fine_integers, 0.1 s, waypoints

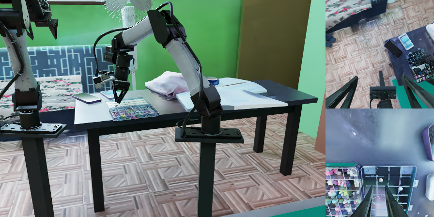R 263 59 35, -8 18 -98, 92 39 -1, 24. L 273 355 296, 45 -2 -89, 1 -100 3, 92. Camera -906 -213 393, 95 7 -32, 7 -100 0
26319,5873,3514,-16369,-24785,-1524,2355,27304,35500,29554,30346,275,7186,9180

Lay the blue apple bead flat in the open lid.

24772,4101,6789,-16347,-24723,-1576,2036,27310,35507,29561,30346,274,7197,9180
